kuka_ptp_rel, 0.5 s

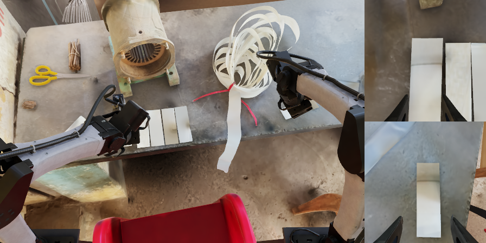R joints 15 125 93 -56 32 85, 430 -373 48, 17 -49 -86, -94 -34 1, 59. L joints -41 109 66 -28 -20 -44, 339 183 35, 46 7 -89, 11 -99 -2, 42. Camera -1 8 866, 41 -1 -91, -1 -100 0

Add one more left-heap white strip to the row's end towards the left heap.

R: PTP_REL {A1 -2.91, A2 1.05, A3 -2.40, A4 5.40, A5 -0.44, A6 -3.77}
R: GRIP(60.5)
L: PTP_REL {A1 -0.96, A2 1.49, A3 0.87, A4 -0.20, A5 -0.77, A6 -2.42}
L: GRIP(35.8)
